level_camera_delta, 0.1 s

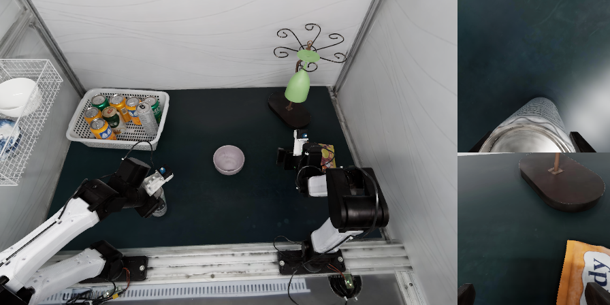R 236 832 544, -11 49 86, 99 8 8, 89. L -232 774 334, 22 89 40, 68 15 -72, 60. Camera 892, 0 84 54, 100 0 0

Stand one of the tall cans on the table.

R500500500 L498500501502499503526
